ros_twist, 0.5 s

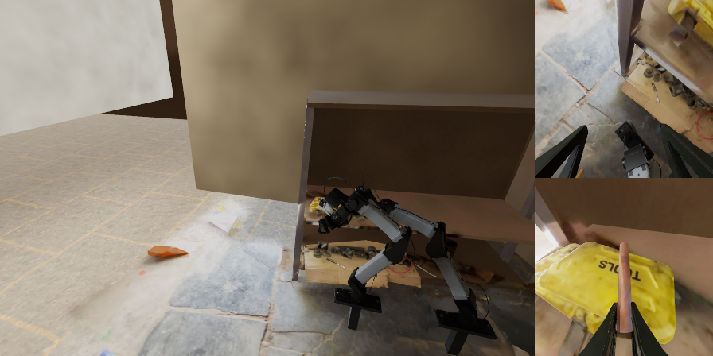R 327 268 497, 84 32 -44, 35 -93 1, 18. L 90 393 496, 32 39 -86, 76 -65 -2, 92. Camera -971 384 1232, 87 25 -42, 28 -96 0

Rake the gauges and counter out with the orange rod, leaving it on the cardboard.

right_twist: {linear: {x: -0.003, y: -0.002, z: 0.032}, angular: {x: 0.05, y: -0.09, z: 0.01}}
right_gripper: {position: 0.000}
left_twist: {linear: {x: 0.000, y: 0.000, z: 0.000}, angular: {x: 0.00, y: 0.00, z: 0.00}}
left_gripper: {position: 0.092}
